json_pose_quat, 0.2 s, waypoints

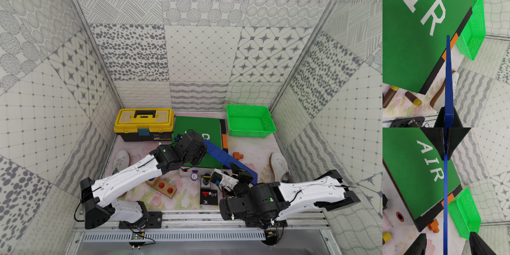R 131 -92 292, 90 18 -41, 44 -43 79, 49. L 232 2 284, 55 -57 -62, 44 -43 79, 5. Camera -132 80 886, 63 -2 -77, -1 -100 2
{"right": {"position": [0.131, -0.092, 0.292], "rotation": [0.222, 0.682, 0.488, 0.498], "gripper": 0.049}, "left": {"position": [0.232, 0.002, 0.284], "rotation": [0.407, 0.831, 0.343, 0.160], "gripper": 0.005}}

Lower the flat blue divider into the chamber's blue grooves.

{"right": {"gripper": 0.050}, "left": {"position": [0.234, 0.002, 0.284], "rotation": [0.408, 0.830, 0.343, 0.165], "gripper": 0.000}}
